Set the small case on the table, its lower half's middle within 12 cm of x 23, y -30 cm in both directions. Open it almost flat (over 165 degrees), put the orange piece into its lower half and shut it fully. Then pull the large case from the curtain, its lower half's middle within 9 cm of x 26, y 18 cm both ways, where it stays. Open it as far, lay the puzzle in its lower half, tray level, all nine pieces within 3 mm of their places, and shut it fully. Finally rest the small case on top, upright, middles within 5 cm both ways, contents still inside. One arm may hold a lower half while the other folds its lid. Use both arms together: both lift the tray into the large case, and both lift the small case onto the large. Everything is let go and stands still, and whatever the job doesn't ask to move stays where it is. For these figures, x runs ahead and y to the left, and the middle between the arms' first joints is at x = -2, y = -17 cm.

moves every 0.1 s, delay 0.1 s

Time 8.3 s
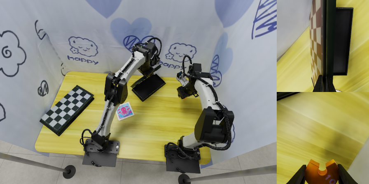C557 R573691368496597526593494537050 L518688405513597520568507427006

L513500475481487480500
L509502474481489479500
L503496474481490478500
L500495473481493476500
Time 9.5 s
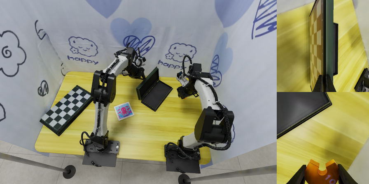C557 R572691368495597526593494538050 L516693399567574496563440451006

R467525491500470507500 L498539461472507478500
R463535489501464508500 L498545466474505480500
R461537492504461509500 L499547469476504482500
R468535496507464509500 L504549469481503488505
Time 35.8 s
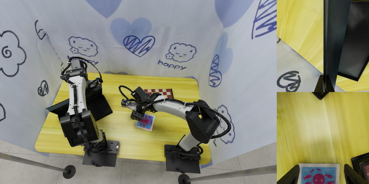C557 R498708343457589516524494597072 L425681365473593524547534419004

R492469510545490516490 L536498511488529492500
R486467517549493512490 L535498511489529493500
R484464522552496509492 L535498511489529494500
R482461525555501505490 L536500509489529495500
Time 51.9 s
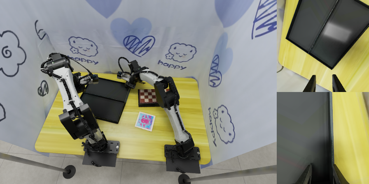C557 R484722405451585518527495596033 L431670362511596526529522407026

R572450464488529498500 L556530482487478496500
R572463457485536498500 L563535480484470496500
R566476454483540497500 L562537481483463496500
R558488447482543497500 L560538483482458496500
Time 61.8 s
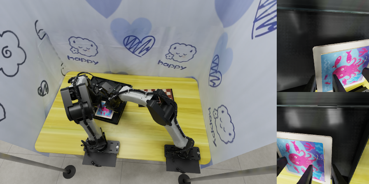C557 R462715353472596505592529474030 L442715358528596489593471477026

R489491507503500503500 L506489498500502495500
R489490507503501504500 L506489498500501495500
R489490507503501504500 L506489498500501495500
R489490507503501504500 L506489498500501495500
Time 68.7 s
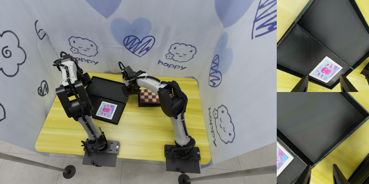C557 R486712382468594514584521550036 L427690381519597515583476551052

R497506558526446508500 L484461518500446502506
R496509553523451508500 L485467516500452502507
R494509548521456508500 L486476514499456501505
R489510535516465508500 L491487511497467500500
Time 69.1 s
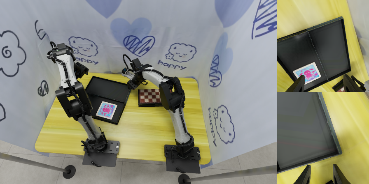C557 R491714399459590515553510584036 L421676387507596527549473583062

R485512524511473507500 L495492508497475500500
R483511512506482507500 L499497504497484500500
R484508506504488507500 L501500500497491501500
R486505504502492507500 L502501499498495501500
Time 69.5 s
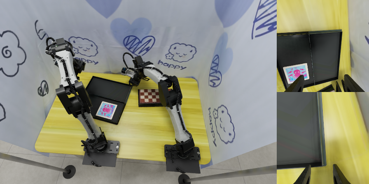C557 R491716406454588514532502595036 L418672390501596527527474593063

R486503505502494508500 L502502500498497501500
R486503506502496508500 L503501502
R486503506501496508500 L503501502
R488503507502497507500 L502501502
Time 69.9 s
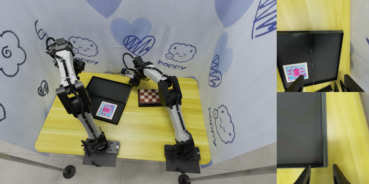C557 R490717405453587512529502596036 L418672390501597526524475594063

R490502508502498506500
R493498507503499504500
R496495506503500503500
R499496505
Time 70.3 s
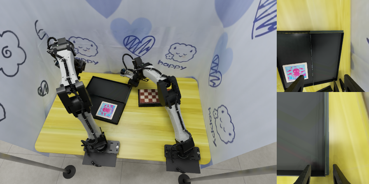C557 R487718406449585511526504596036 L419673390500597525524476594063

R500497503
R501498501
R502499500
R502499500
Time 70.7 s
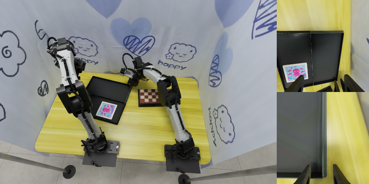C557 R487718407447584512526503596036 L419673390500597525524476594063

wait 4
R495507501
R490515503
R486521505
R484527505
R488523502499501498494
R490515499499500498494
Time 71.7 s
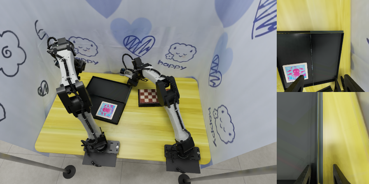C557 R485722409447584513527502596035 L419673390500597525524476594063

R491506499500500499489
R494506500500501499489
R496508499499501498489
R496509498499501498489
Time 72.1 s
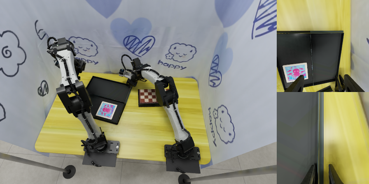C557 R484722410447584513526502596020 L419673390500597525524476594063

R497508498499501498490
R498506498499500498492
R500504499500501499495
R501504500500501499495
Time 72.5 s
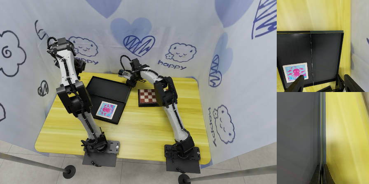C557 R482724409447584512526502596004 L419673390500597525524476594063

R503504500
R503504500
R503503499
R502491507510501496504
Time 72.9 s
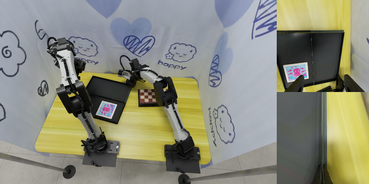C557 R482724409448584513526501597002 L419673390500597525524476594063

R501479515522502493500
R501468513528502491500
R501457512532502489500
R501450510534501488500
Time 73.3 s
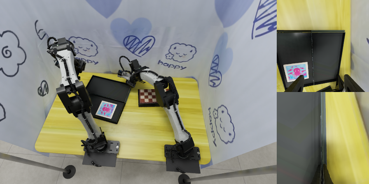C557 R482722410450583523528491595002 L419673390500597525524476594063

R500446508535500488500
R500444505536500488500
R500443503537500487500
R500442501537500487500
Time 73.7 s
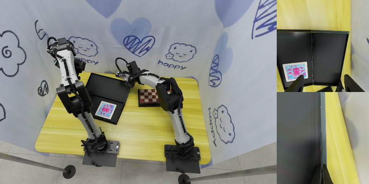C557 R482713408456579543529467590002 L419673390500597525524476594063

R499442499536500487500
R500442496536500488500
R500443493535500488500
R500444490535501488500
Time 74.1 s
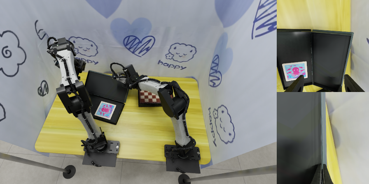C557 R481703405462568563525442578002 L419673390500597525524476594063

R500445488534501488500
R499446485534501488500
R499447482534502489500
R499450480533502489500
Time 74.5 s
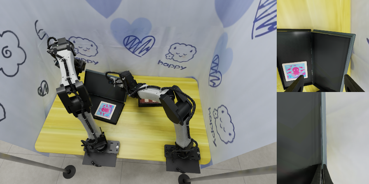C557 R479694399467552579520422559002 L419673390500597525524476594063

R500452478532503489500
R499457476531503489500
R499462474530503489500
R500466472530503489500
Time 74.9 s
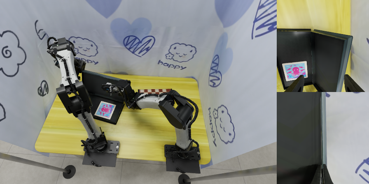C557 R476687391471531590513408536002 L419673390500597525524476594063

R501469471529503490500
R501475470527503490500
R502481471526504491500
R500491479519503492500
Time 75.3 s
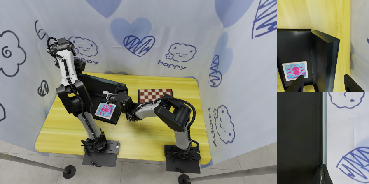C557 R474683381470510595505401512002 L419673390500597525524476594063

R498500485512500492500
R500501492507500494500 L500510500496500501500
R502502496504500495500 L499521500492500503500
R502502498502500496500 L499533500487500504500
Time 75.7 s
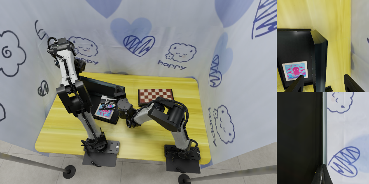C557 R472682377471499596501400500002 L419674391500597524524477594063

R503502499501500496500 L497541498484500506500
R503502499501500496500 L495537495485499506500
R503502499501500496500 L494531492487499506500
R502502499501500496500 L494520491491498505494
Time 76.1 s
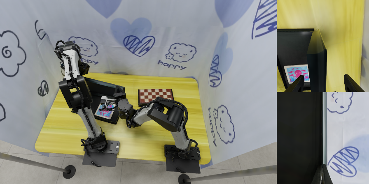C557 R473682376470499596501400499002 L420684392498599512527489596063

R502502499501500496500 L495513491494498504494
R501502500500500497500 L496509492496498503489
R501502500500500497500 L496508493496499503489
R500502500500500497500 L497507494497499502489
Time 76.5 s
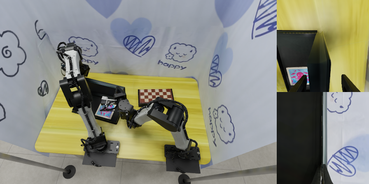C557 R473682376470498595501400498002 L419686392496600508526493596052

R500502500500500497500 L497506494497499502489
R500502500 L497505495497499502489
R500502500 L498503498499500502489
R500502500 L499501499500500501489
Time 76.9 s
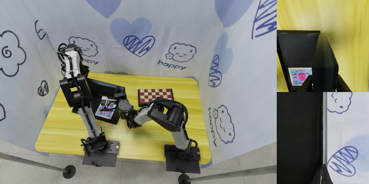C557 R473682376470498595501400498002 L419688390495600505525496597035

R500502500 L500501500500500500489
R500502500 L499498501501500500489
R499502500 L499498502501500500489
R500502500 L499498500501500500489
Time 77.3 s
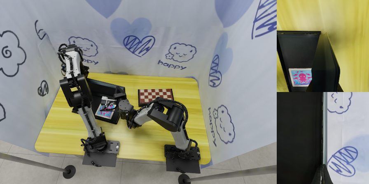C557 R473682376470498595500400498002 L419688390494600505526497597021

R500502500 L499498500501499500494
R500502500 L499498500501499500494
R500502500 L499498500501499500494
R500502500 L499498500501499500504
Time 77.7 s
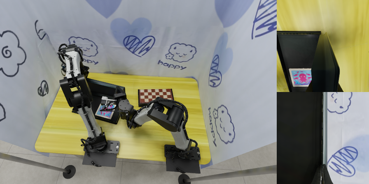C557 R473682376470498595500400497002 L419688390494600505526497596021

R500502500 L499498500
R500502500 L500498500
R500502500 L500498501
R500502500 L500498501
R500502500
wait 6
R501501501500500499525
R501501501500500499525
R500499500499500505515
R499491500500500511500
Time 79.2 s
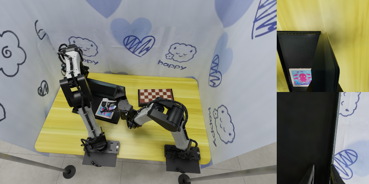C557 R473685376470501596488401498026 L419688390494600505525497597021

R499491500500500512500
R499491500500500512500
R502492490500500511500
R505492480501500509500
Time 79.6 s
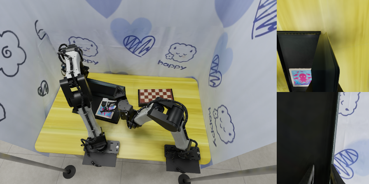C557 R473685376471501596490400498026 L419688390494600505525497597021

R519493471500500508500
R532493466499500506500
R554495470493503509500 L498495505512504497500
R567491479488506514500 L496492510524506494500
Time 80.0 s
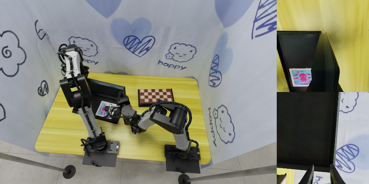C557 R481688368470504595491400501027 L419688390494600505525497597021

R573485490481511524505 L495492503529507493500
R574488497475514529505 L494491500532507492500
R570502504470517531507 L494492498532508493500
R564519503465516530505 L495492497533509493500
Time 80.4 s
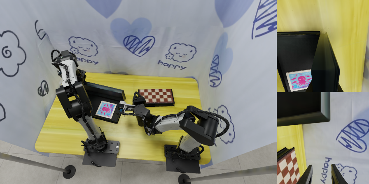C557 R504683365481516597511402518032 L417689384499597524524477594021

R555530502463515529507 L496493498533510494500
R549527501463515532505 L497493498533510495500
R541516503467516536507 L498494499533511495500
R537508503470517540500 L498494498534511496500
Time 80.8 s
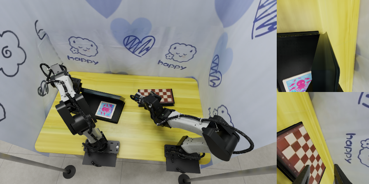C557 R526691369494546589540420544040 L414691375505588546520454586021

R532505503472516541506 L498495498534512497500
R529503503474516542500 L498495498535511497500
R524501504476515543507 L498499498534511497500
R520500506477515543505 L498503498534511497500
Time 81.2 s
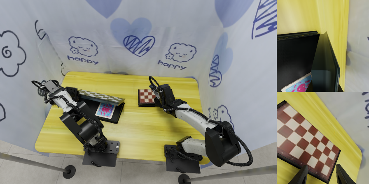C557 R543697372497569572574454548048 L413694369510574566517433572021

R517503508476513543507 L498508495531511498514
R515504509475512543500 L499512492529510500500
R514504509475511542506 L497525486520508502507
R512502510475510542500 L495537481513507504500
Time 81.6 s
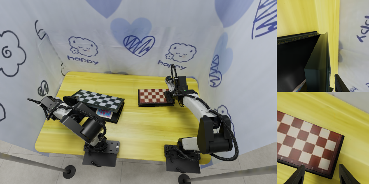C557 R556702376484584553594496534056 L411701363513557581513418556034

R509504510475508541506 L501538482507507501500
R508505510474507540500 L507536484504507498500
R504506507476505536505 L510519487505507498506
R500506505478504532500 L510506486506507498506
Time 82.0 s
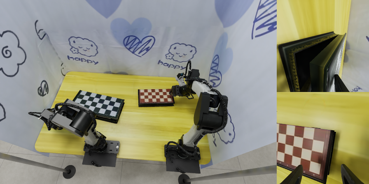C557 R565709382462587531592535515063 L409713356514556581511417555034

R494503500484502525500 L511498482506507497506
R491502499489500519500 L513496479505508495500
R490494498495499514500 L510483475504506494505
R491488500499499510500 L507472471503505494500
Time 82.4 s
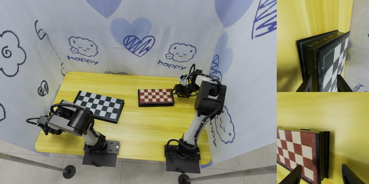C557 R567715383448584517585553501065 L408713350514556581512417555041

R493485501502499508500 L517465482500504492500
R494485502503499507500 L529462495498505491500
R494485503503499506500 L547470513498511499505
R495485503503499506500 L555481524497515507505
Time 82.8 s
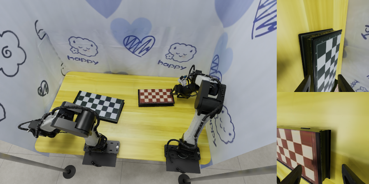C557 R566716383445582515583555500065 L408703344515557581513418556044

R496486503503499505500 L573490527499521507505
R497489502502499504500 L584498525501525504500
R497493500 L584504523500525503505
R498496500 L579508523498523504500
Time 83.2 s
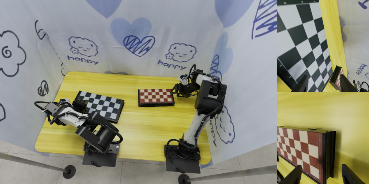C557 R565713383441579516581559501065 L432696354529560575536421549051

R499498500 L575510524497521506500
L570511526497519508500
L567513528498517509506
L565514531500516511506
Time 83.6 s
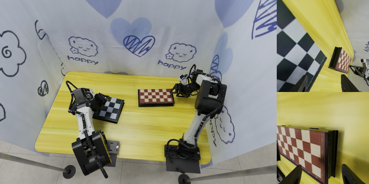C557 R565712383440579516580560501065 L461697362548564560556425536055

L564517533501516512505
L564515537503516512500
L564510542507516512500
L566509545510516511500
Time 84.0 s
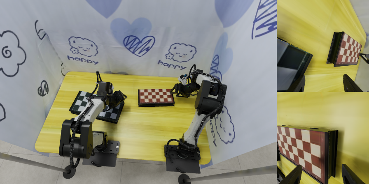C557 R565712383440579516580560501065 L484704367554573542571434525060

L558513539510514509505
L551518534509512507505
L533518526507508505500
L523518520507506504500
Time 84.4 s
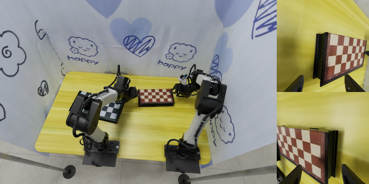C557 R565712383440579516580560501065 L502709376554577535579440511065

L513511514506504502500
L509506511506503501500
L507502510506503501500
L506503508505503501500
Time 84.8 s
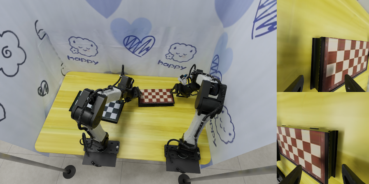C557 R565712383440579516580560501065 L505712379553577536580440509065

L506504507504503501500
L506504506504503501500
L505503505503503501500
L503501504503503501500
